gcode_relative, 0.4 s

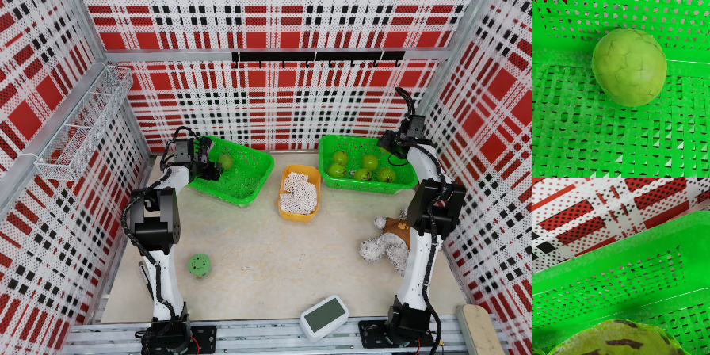R 626 -432 158, 76 -7 -65, -38 -86 -35, 65. L 568 265 108, 69 -30 -66, -37 -93 3, 93. Camera -157 71 883, 65 -2 -76, -3 -100 0

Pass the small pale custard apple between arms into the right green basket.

T1 G91 G1 X8.5 Y-4.8 Z-22.7 A-0.1 B0.1 C-0.4 S25.7
T2 G91 G1 X-0.2 Y1.5 Z1.4 A0.0 B-0.2 C0.3 S93.2
